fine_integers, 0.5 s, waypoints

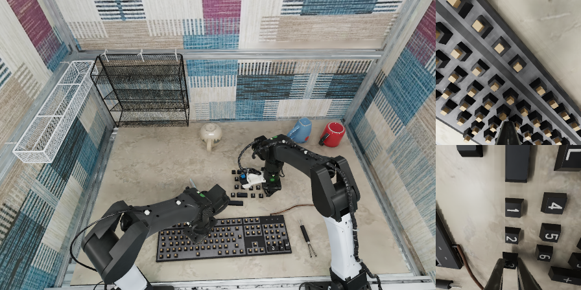R 343 -135 29, -18 0 -98, 98 -6 -18, 14. L 182 119 29, -3 1 -100, 74 -68 -3, 0. Camera -117 55 899, 63 0 -78, -2 -100 -2
34288,-13494,2856,-21943,-20615,2015,1444,18231,11949,2940,-28563,-12533,286,0

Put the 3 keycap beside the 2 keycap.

34381,-13405,1977,-21838,-20732,1916,0,18599,11556,1418,-28772,-12545,124,0
